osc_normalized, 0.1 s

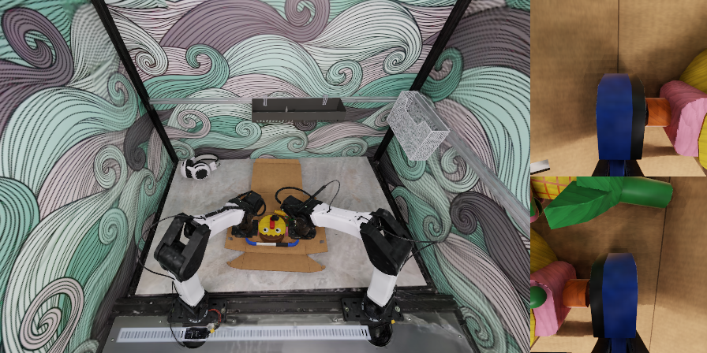R 266 -72 35, 13 4 -99, -4 -100 -4, 11. L 273 146 36, 11 0 -99, -3 -100 -1, 10. Camera -128 62 890, 65 0 -76, -1 -100 -1

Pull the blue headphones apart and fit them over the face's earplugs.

[-0.002, 0.001, -0.009, 0.000, 0.000, 0.000, 1.00, -0.004, -0.001, -0.011, 0.000, 0.000, 0.000, 1.00]
